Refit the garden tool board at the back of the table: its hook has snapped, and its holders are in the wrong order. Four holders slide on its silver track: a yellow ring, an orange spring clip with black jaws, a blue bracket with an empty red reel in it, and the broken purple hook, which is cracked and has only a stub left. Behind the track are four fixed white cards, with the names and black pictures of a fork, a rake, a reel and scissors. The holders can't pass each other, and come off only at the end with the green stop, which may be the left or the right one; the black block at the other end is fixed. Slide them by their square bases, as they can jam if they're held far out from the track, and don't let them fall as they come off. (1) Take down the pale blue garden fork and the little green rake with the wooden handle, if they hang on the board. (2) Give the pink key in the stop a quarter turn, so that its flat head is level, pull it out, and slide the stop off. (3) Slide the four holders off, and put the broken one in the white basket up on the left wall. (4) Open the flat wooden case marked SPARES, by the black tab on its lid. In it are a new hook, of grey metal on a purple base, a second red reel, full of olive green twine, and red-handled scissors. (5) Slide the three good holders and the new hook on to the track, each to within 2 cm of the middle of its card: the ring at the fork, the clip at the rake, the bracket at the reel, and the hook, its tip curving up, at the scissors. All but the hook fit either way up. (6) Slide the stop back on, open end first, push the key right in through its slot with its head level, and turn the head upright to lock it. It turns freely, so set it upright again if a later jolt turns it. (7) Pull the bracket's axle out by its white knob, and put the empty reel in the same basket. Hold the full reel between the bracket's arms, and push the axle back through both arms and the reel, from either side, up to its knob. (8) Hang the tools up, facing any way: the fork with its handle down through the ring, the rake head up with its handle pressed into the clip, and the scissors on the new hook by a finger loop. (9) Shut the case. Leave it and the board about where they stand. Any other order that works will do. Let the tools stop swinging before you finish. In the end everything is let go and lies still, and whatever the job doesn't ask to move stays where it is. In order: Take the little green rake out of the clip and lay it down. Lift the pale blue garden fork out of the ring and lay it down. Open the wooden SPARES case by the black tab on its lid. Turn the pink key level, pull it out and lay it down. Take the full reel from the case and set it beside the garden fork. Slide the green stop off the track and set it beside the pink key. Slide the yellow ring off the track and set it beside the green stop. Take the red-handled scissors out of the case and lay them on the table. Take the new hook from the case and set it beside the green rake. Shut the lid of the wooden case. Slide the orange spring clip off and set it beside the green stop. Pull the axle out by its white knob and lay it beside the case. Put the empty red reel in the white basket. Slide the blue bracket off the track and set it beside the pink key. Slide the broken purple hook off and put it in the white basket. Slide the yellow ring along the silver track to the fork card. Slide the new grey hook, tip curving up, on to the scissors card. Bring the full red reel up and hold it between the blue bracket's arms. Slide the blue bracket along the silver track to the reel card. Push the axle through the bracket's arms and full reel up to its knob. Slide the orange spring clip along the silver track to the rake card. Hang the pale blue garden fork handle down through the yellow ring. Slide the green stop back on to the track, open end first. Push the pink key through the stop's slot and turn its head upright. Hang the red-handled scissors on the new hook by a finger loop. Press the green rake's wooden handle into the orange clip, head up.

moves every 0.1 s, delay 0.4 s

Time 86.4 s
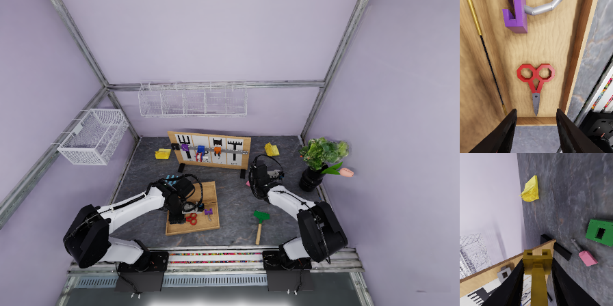C551 R529689380506561579494579439038 L438711324501600503513503401057

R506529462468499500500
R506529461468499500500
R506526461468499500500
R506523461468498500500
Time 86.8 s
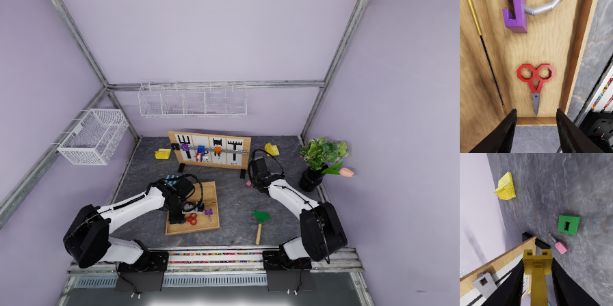C551 R529694374502580560494560420038 L438711324501600503513503401057

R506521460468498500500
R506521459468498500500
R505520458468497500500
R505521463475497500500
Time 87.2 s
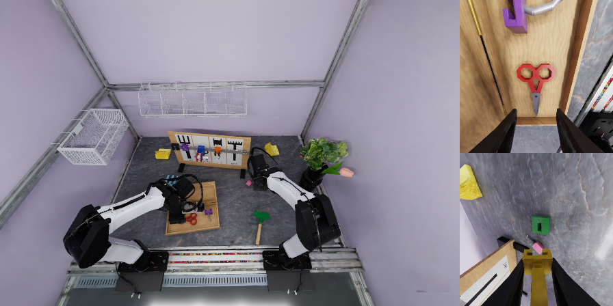C551 R529702367501594535495535407038 L438711324501600503513503401057

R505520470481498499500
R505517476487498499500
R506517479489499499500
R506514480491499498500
